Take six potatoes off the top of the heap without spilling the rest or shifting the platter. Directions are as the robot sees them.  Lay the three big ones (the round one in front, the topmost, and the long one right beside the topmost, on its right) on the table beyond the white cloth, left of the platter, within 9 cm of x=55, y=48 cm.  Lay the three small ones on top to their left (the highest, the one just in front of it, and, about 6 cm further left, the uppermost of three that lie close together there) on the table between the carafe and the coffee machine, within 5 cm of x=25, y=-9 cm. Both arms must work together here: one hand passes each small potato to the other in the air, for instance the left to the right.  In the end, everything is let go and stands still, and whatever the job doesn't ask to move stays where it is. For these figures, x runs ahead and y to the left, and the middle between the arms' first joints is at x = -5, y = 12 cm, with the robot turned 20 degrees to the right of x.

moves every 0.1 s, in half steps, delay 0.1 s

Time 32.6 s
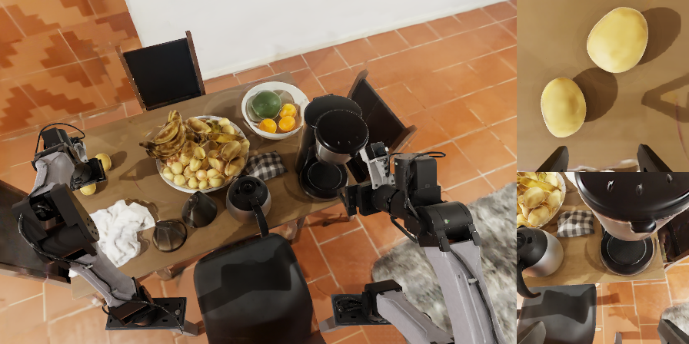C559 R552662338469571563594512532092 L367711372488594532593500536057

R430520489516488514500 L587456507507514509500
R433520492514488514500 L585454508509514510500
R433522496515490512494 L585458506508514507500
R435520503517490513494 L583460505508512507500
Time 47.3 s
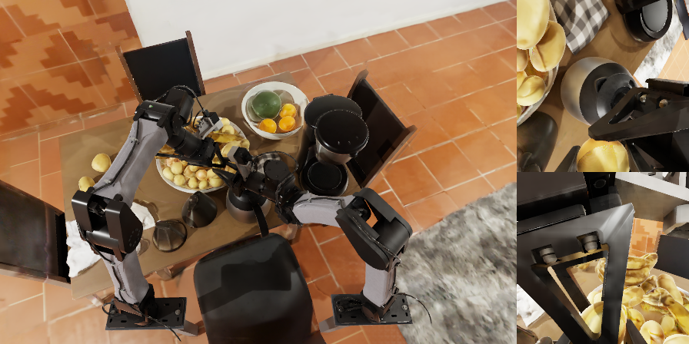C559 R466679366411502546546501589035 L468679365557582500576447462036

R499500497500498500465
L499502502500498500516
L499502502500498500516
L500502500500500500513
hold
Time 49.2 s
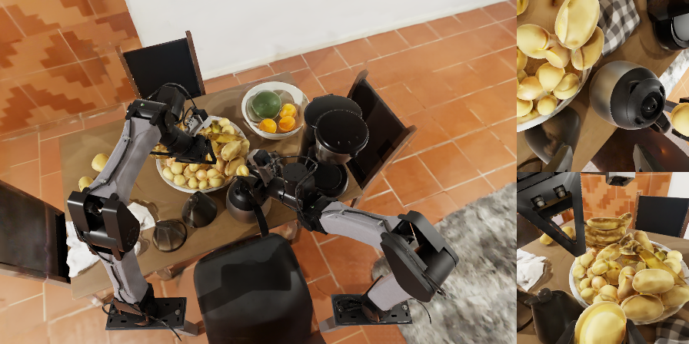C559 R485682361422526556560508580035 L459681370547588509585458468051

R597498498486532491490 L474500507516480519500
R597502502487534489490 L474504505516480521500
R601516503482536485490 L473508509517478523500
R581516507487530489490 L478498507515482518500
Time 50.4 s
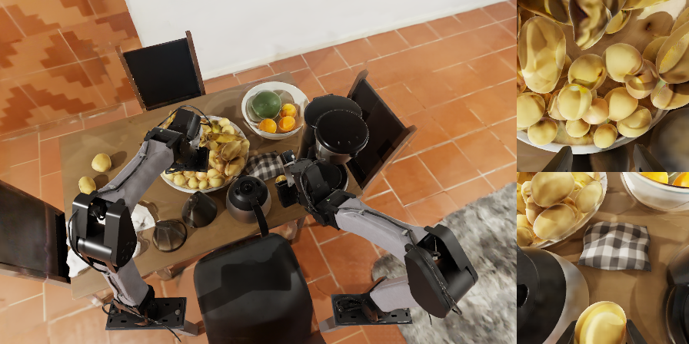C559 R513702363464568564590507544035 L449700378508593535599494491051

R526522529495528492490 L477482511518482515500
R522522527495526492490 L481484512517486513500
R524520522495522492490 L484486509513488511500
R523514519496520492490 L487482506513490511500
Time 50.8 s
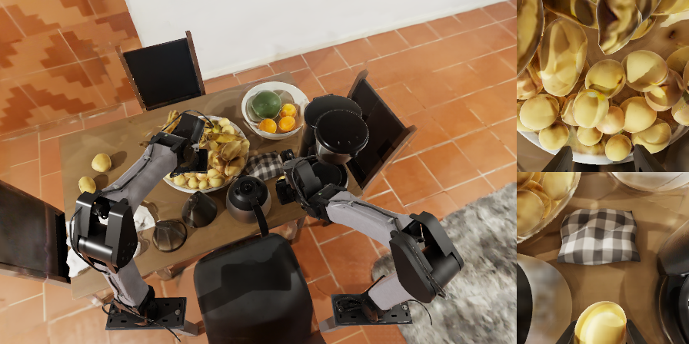C559 R515708366474574562594504534035 L446702379499592539600502499051

R519510518498518495490 L489484507512490509500
R519508518498516495490 L490486505510492508500
R519510518498516495490 L492486505510492508500
R517510517498516495490 L492488505510494508500
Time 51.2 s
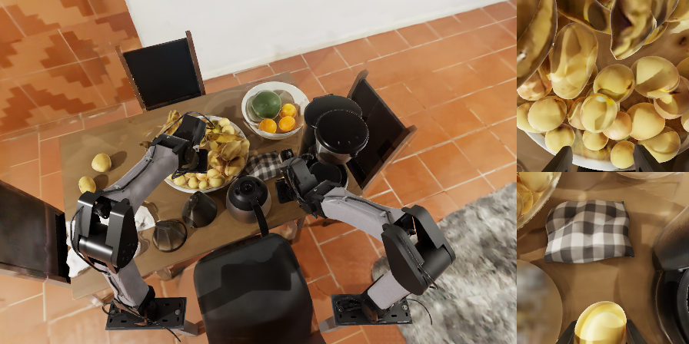C559 R516711368480577561596502529035 L445703380494591542600506502051

R516508514500514496490 L494490504508494507500
R517502513501512496490 L495488502507496505500
R515496510503510497490 L497486503505496504500
R514494509503508497490 L497488501506498502500
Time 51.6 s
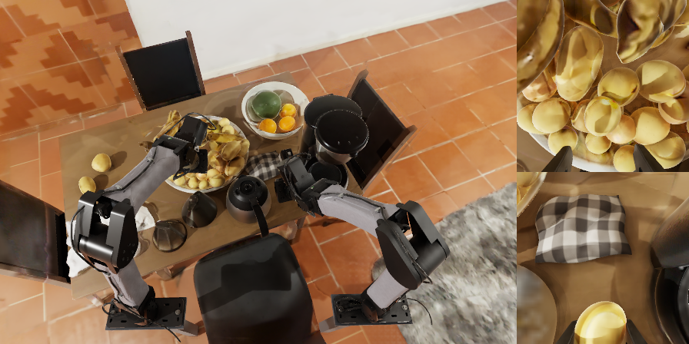C559 R517713368483578560597501526035 L444703381491590543600508504051

R514494509503508497490 L497486501506498502500
R514494509503508497490 L500486500
R510496508503506499490 L500486500
R507498505 L500486500
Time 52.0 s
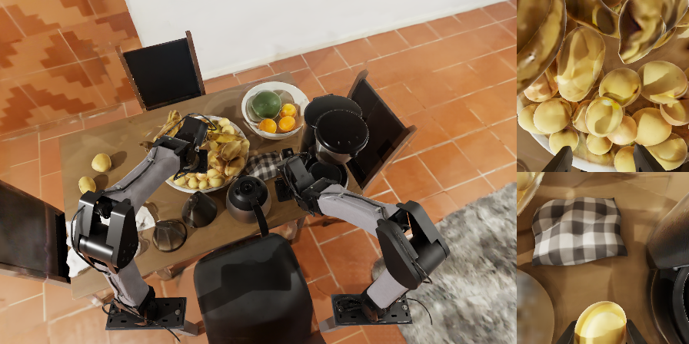C559 R517712369485578561597500524035 L444703381490590543600509505051

R504500501 L497488501
L497488501
L500488500
L500492500
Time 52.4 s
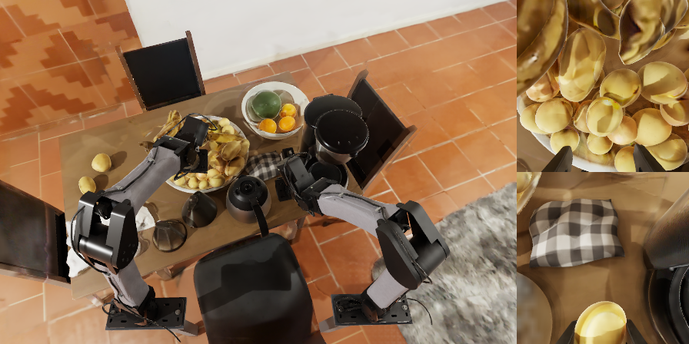C559 R518712369486578561597500523035 L444702381490589544599509505051

L500496500
hold
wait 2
R500518506 L497516507
R500536513 L494530515
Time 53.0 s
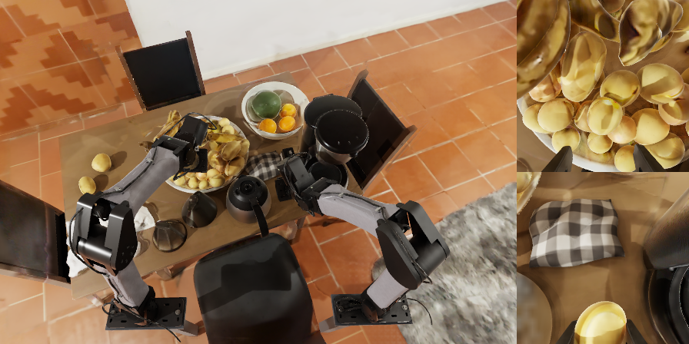C559 R518712370486578561597500523035 L444701381490589545599508505051

R499550515 L492540516
R504556508 L493548512493500502500
R504552501495498496490 L492554510490500503500
R505542493495496496490 L491552507490500503500
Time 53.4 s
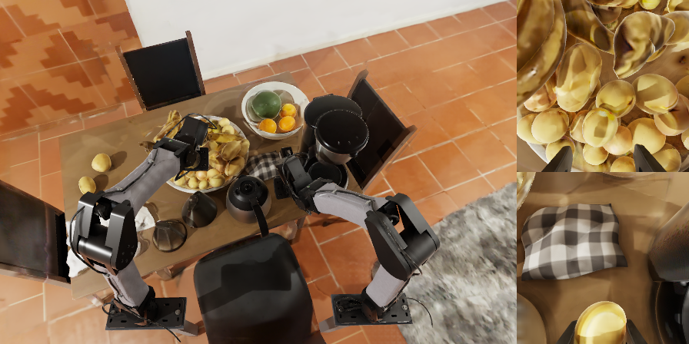C559 R517716374486576563598501521035 L445702383491587549600507506051

R505540491495496496490 L492550505490500503500
R505538491495496496490 L491546507490500503500
R505538493495496496490 L491548507490500503500
R505540491495496496490 L489550507490500503500
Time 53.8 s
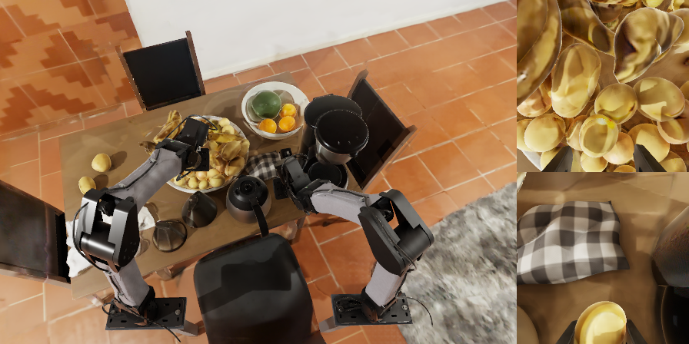C559 R516720375486576563598501521035 L445705385491587549600507506051

R506536489495496496490 L490546505490502503500
R506534489495496496490 L492544504490502505500
R506534489495496496490 L494546504488502504500
R506530489495496496490 L495542502490502503500
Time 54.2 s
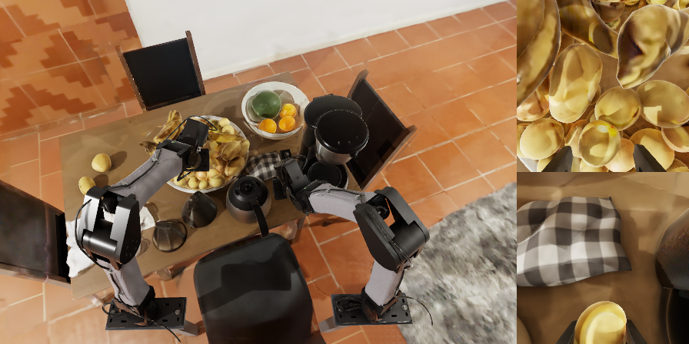C559 R516722376486576564598501521035 L444707385491587549600507506051

R507526488493496495490 L495536502490502503500
R507522486495494496490 L495530502493502502500
R507520488495494496490 L495530502492502504500
R507520486495494496490 L496530500490502503500
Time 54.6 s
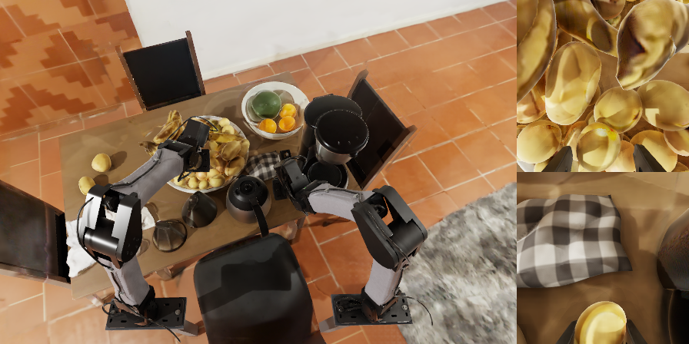C559 R516723376486576563598501520035 L445708386491587548600507506051

R505520487494496498490 L496530500490502503500
R502516488496496499490 L495524502493502502500
R500510494 L497512503
R500506496
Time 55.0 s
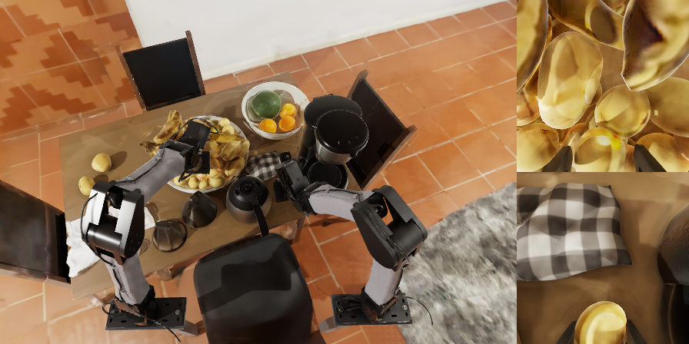C559 R517725375486577562598500522035 L444712386489589545599509506051

hold
L504498501
L504498501
L503498503
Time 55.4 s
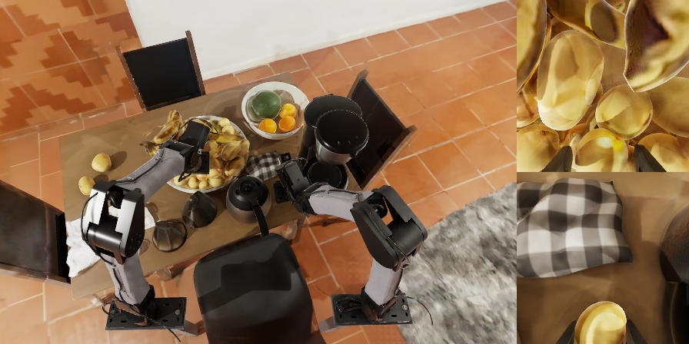C559 R517725374486578561597500523035 L444712386490589545599509505051

L501498503
L501496503
L501496503
L501496503
L501496503
R500500500500500500514 L501496503502500501460
R500500500500500500514 L501496503502500501460
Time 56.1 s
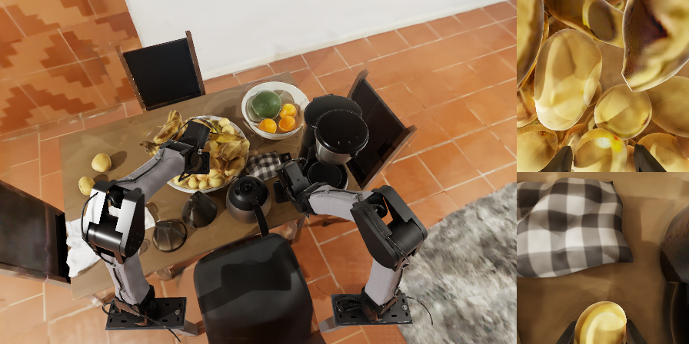C559 R517726374486578561597500523035 L444712386490589545600509505044

R500500500500500500512 L499496502500500500464
L499496502500500500464
L499498502500500500464
hold
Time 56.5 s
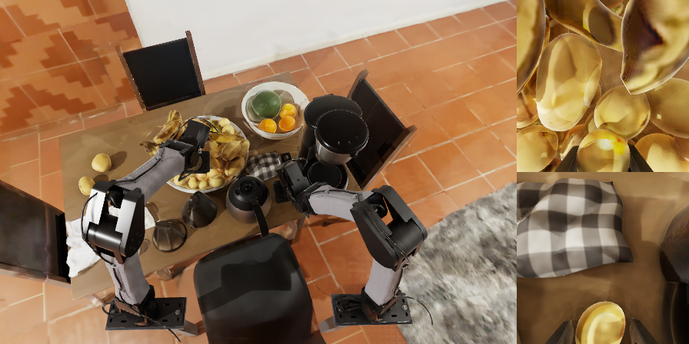C559 R517725374486578561597500523048 L444712386490589545600508505036

R502482494 L501490496
R503464486 L500480494
R503444482 L502464494
R497416484509498505500 L505450493
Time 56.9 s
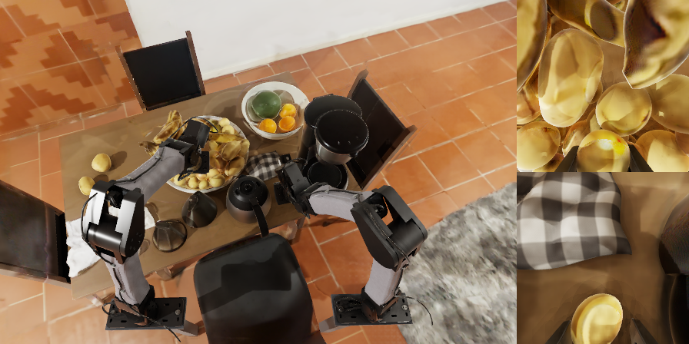C559 R518726372488580559597498523048 L443711385489590543599509505036

R488394485520490514500 L512432490504502495490
R482390480525482520500 L518418485503506491490
R478394468528472523500 L528416483503514480490
R471396464530464524500 L539420480502520473490
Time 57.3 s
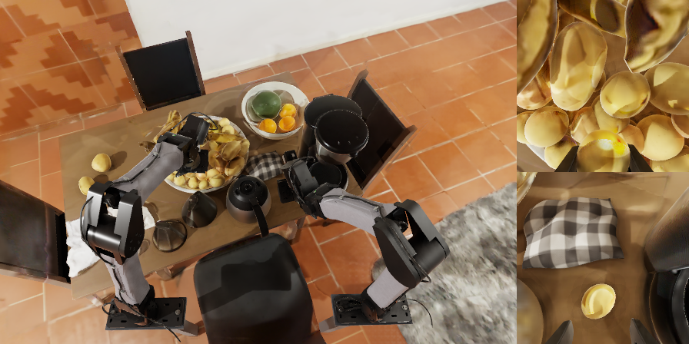C559 R519713370481574565597503526048 L444706382490592538600509504037

R475424469522470517500 L536440484502518477490
R473426469522468515500 L536448479499520474490
R472422466523466517500 L536448473495522473490
R479432471520472514500 L529448479498518476490
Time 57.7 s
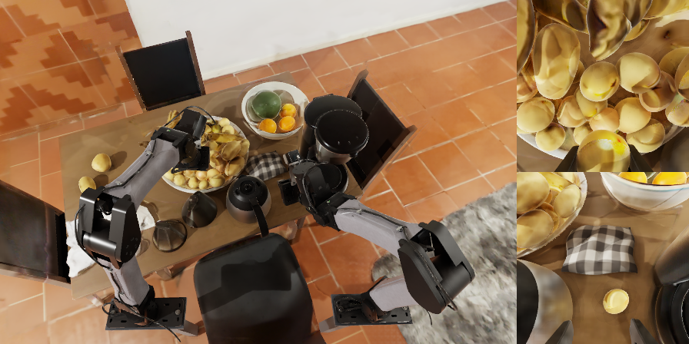C559 R516702366465563569592507540048 L448701379502594535600499495037

R467424473523470517500 L537440482502522473490
R459426472527466521500 L539438474498524471490
R445430471530462522500 L544436467495528468490
R432432470532458523500 L548432469494530464490
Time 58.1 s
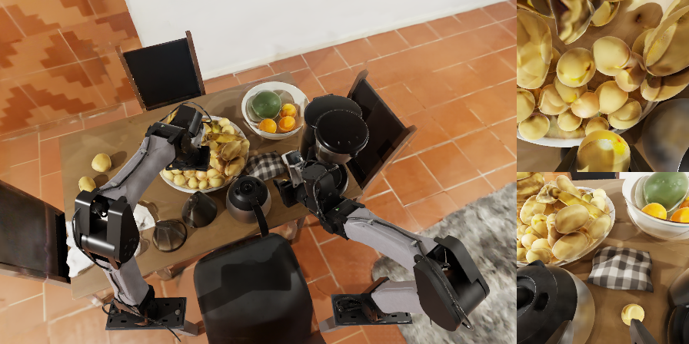C559 R511692363449549571584510553048 L452697376515595527598488487037

R420450474528458521506 L550434468494530464490
R408464477527458519506 L550436468494530464490
R426490477515466510500 L541452475498524471490
R426500477514466507500 L539456476496522471490
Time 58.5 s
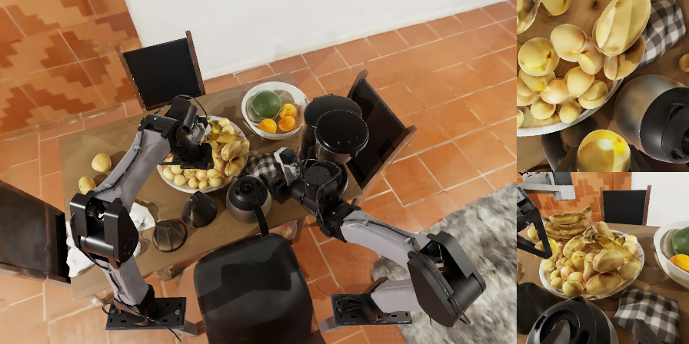C559 R500683363432528568572509568053 L458690371532593518593472476037

R420486481519468513500 L536460471492522471490
R428488482517470511500 L534464478495520474490
R432488481514472509507 L532472482496520477490
R437472487517474511507 L530482481492518480490
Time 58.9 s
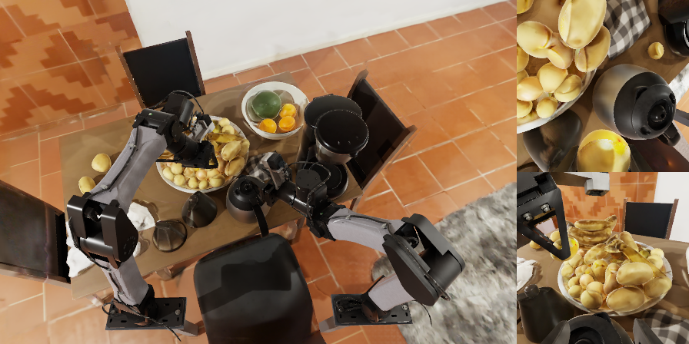C559 R491684362423518560562507578055 L462684368544589512587461469037

R436464489517476513500 L525484484492516482490
R442464489515478512500 L524484488494514483490
R451466488514482509500 L521486489497510484490
R457468490512484509500 L519486490497508486490
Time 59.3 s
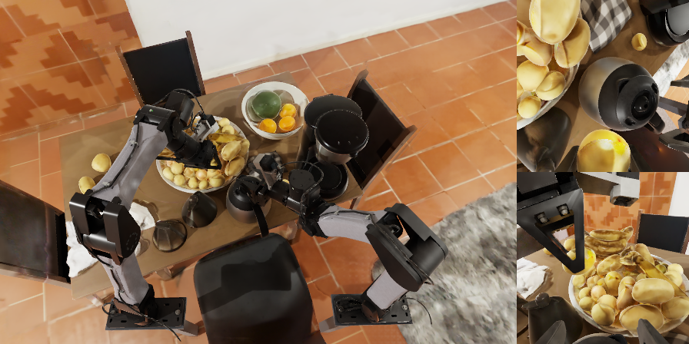C559 R484684362417511554555505583059 L465683366550587505582455466037

R461468490512486509500 L515488488496508488490
R462468492512486509500 L514488490498508489490
R463470490512486507500 L514490492498508489490
R462470492512486507500 L514490492497508490490
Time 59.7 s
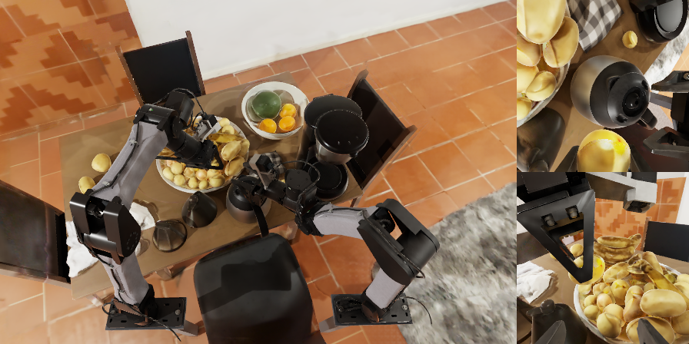C559 R481683362414507551551504586059 L466681365553585503580451464037

R467470490511488506500 L511492493497506490490
R474472490507490505500 L510494495499504491490
R478472492507492505500 L508494495498504493490
R479472492507494505500 L506496496498502493490
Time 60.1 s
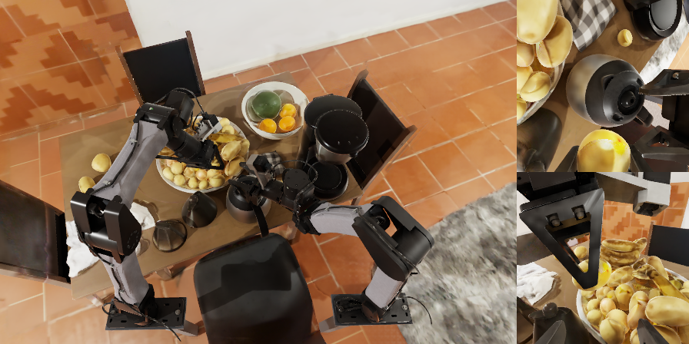C559 R478682361413505548548502587059 L467681364555584501578450463037

R481472493507494505500 L506496496498502495490
R481474493507494505500 L506496496498502495490
R485478494505496504500 L506496496
R491488497 L505498498
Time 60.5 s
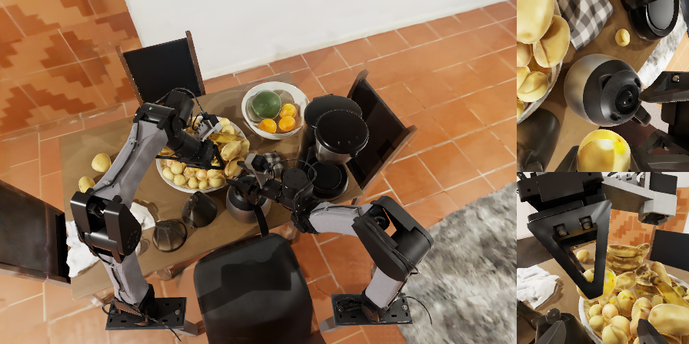C559 R477680361412503547547501588059 L467681364556583500577448463037

R496496499
hold
hold
hold
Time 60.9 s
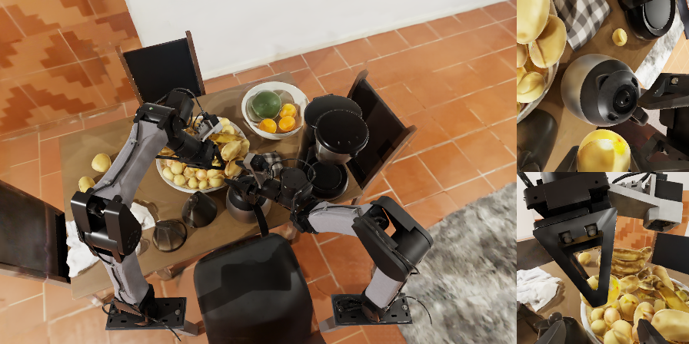C559 R476679361411502546546501589059 L468680364557582500576447462037

R486500508
R473500516
R477502515
R480504514
R480506514
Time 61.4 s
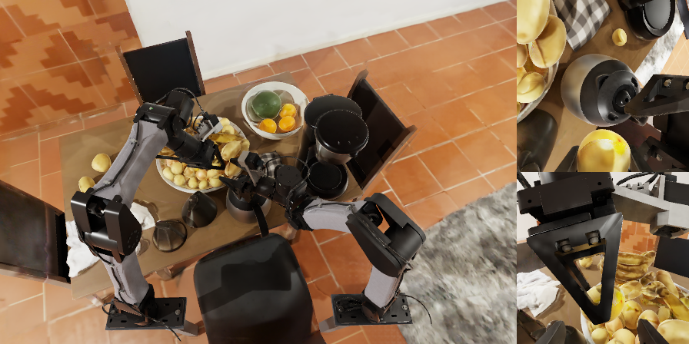C559 R472678362411500545545501589059 L468680364557582500576447462036

R477506515
R487508512
R491508512497504497500
R491508514497504497500
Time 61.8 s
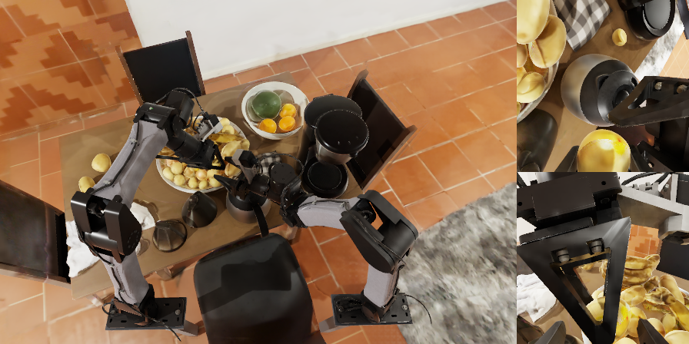C559 R468678363410500544544500590059 L468680364557582500576447462036

R488508515
R491510514497506497500
R493510512497506497500
R493508512497506497500
